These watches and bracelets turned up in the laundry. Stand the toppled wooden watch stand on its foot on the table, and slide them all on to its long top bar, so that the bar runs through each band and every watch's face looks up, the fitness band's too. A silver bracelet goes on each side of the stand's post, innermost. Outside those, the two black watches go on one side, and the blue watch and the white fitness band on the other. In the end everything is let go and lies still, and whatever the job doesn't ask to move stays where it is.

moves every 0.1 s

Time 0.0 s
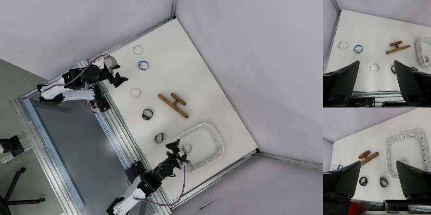C582 R532760235576535554542538417086 L453759335581542541553479417085

L505504498500502501467
L510509495501505502467
L520518490502510503476
L529525485503514504500
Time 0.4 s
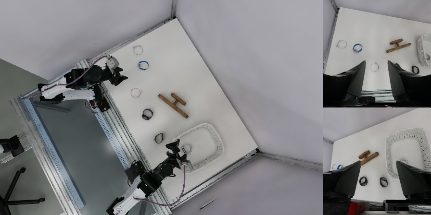C582 R532760235576535554542538417086 L455763334581545538551481416053

L530520486504514503500
L534517485505516502500
L536516485505517500500
L534515485505517500500
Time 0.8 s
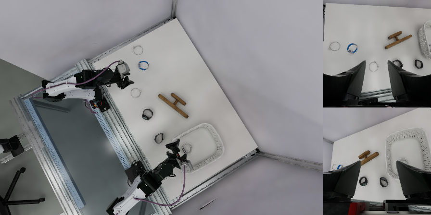C582 R532760235576535554542538417086 L464772330581551529541486410053

L536517483505519500500
L538516481505520500500
L536516482505519499500
L536516481505520499500
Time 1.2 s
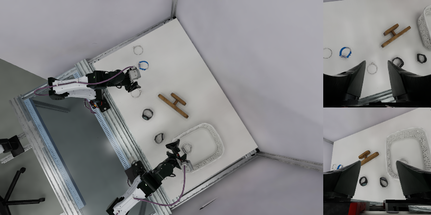C582 R532760235576535554542538417086 L474781325581556517527490404053

L536516481505520499500
L535515482505519499500
L536518481505520499500
L536519480505521499500
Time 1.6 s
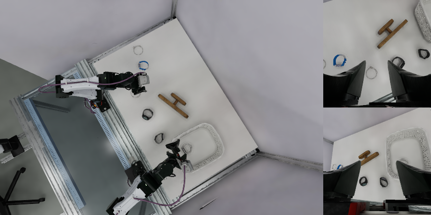C582 R532760235576535554542538417086 L483789321580560506512493401053

L534517481504520499500
L535518480504520499500
L536517479504521499500
L535512480504520498500
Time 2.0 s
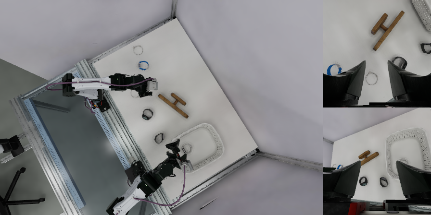C582 R532760235576535554542538417086 L491800316575566494497495400053

L537510480504521497500
L540505480504521496500
L539502481503520495500
L540505480503521496500
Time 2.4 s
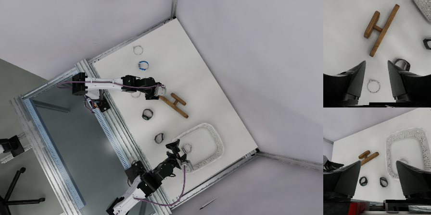C582 R532760235576535554542538417086 L500808311569570484481497402053

L539508479503521497500
L537507480502520496500
L537509479502521497500
L536510478502521498500
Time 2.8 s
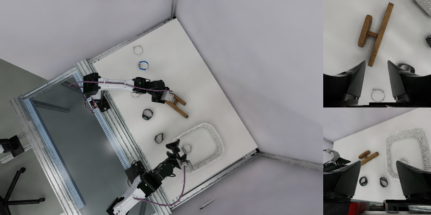C582 R532760235576535554542538417086 L510816307564573475466497406053

L535508479502521498500
L529509480502519499500
L521509482501518500500
L516507485501515500500
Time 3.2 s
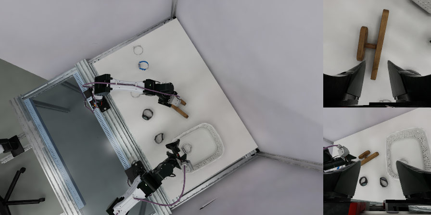C582 R532760235576535554542538417086 L520822303559575468453499412053

L514504486500514500500
L511502487500512500500
L508500488500511500500
L506499489500510500500
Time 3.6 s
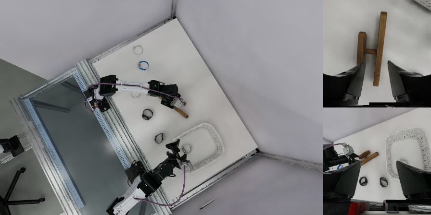C582 R532760235576535554542538417086 L523825301555576465447500415053

L505499489499509500500
L506499490499508500500
L507500490499508500500
L506499490499508500500
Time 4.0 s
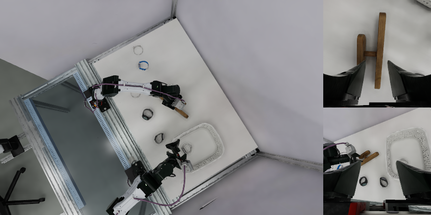C582 R532760235576535554542538417086 L525826300553577464444500417053

L503497491498507499500
L501495492498506499500
L500494492498505499500
L500494493498505499500
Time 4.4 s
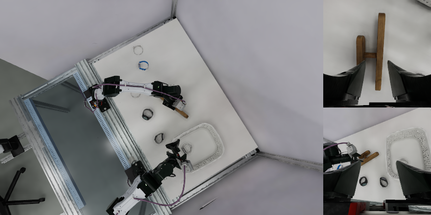C582 R532760235576535554542538417086 L526827300552577463442500418053

L500494493498505499500
L501494494498504499500
L501496495499503499500
L500498497
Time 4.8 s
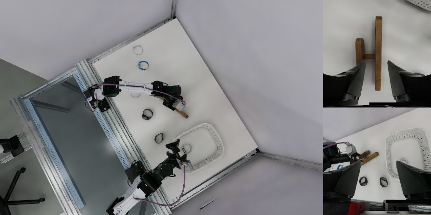C582 R532760235576535554542538417086 L526825298551576460439499420053

hold
hold
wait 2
L499505501499500500500
L498510500
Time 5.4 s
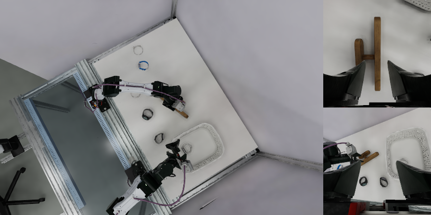C582 R532760235576535554542538417086 L526825297551576459439499421053

L498517500498500499500
L498524500
L499523500
L502519500
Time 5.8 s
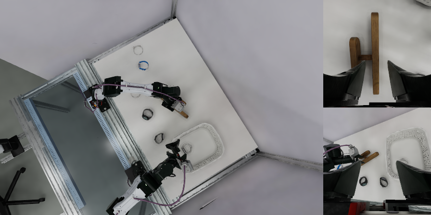C582 R532760235576535554542538417086 L525830297550576458438497422053

L503516500
L502516501
L501516501
L500515501
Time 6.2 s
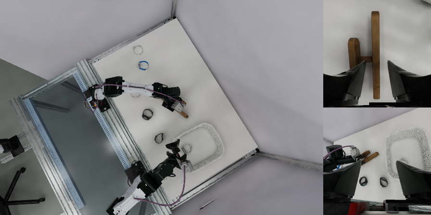C582 R532760235576535554542538417086 L525833297550575458438498422053

L500514501
L500514501
L500514501
L499513501
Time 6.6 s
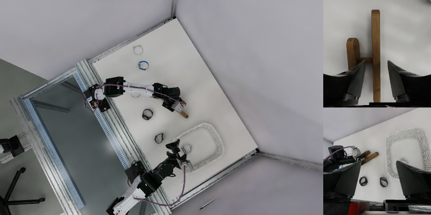C582 R532760235576535554542538417086 L525835297551575458438498422053

L499510501
L499508501
L499506501
L499506500500500500460
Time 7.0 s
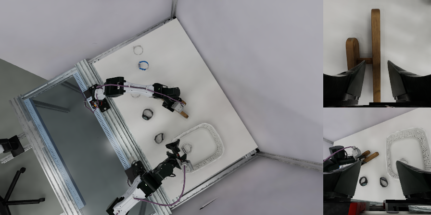C582 R532760235576535554542538417086 L526836297551575458438498422047

L498507500500500500460
L498506500500500500466
L498505501500499500489
L497505501500499501489
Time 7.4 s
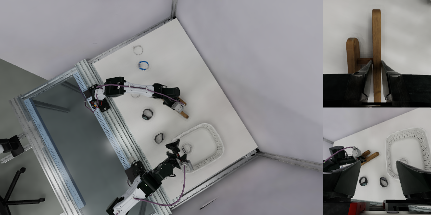C582 R532760235576535554542538417086 L526836297552574457438499422020

L496505501500499502489
L495505502
L495505502500499503490
L495505501
L495505501
L495505501
L495505501
L495505501
L495505501
L495505501
L495505501501499503490
L495505501
L495505501
L495505502500499503490
L495499502501499503490
L495494502501499503490
L495481501500499503490
L495469502500499503490
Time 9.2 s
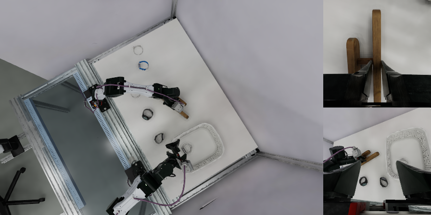C582 R532760235576535554542538417086 L526836296552574457438499422020

L494462503499496504490
L495455503497493503490
L496451505494487502490
L497446508492481502490
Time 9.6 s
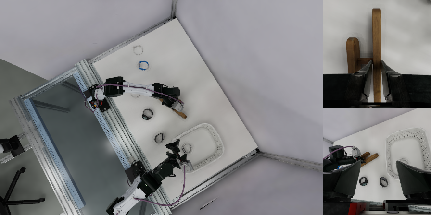C582 R532760235576535554542538417086 L522835296547577457441491420020

L497443511490476502490
L499441514488473500490
L501440515488471498490
L500443515487470497490
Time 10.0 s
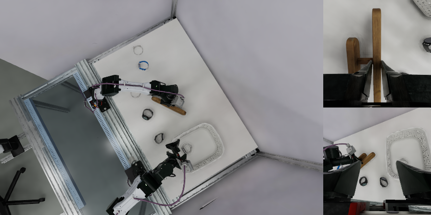C582 R532760235576535554542538417086 L519829299549578460462478410020

L500447514487470496490
L501449513486470495490
L505450513486470493490
L508449514486470491490
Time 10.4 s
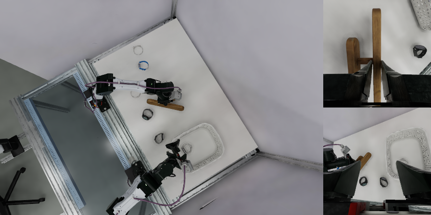C582 R532760235576535554542538417086 L514826301552578465488466407020

L510449514486470489490
L510450515486470488490
L510450515486470486490
L511451515487470485490
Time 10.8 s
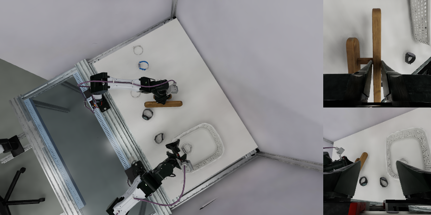C582 R532760235576535554542538417086 L510825303559575470512455411020

L512451515487470483490
L513451516487469482490
L514451517487469481490
L515451518487469480490
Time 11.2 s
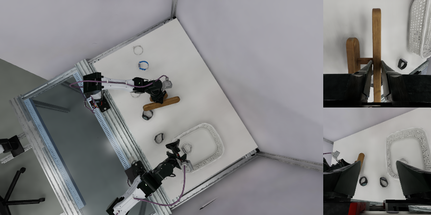C582 R532760235576535554542538417086 L506824305567571479533446423020

L516451519488469479490
L516450519488469477490
L516450520489468476490
L515449519489468475490
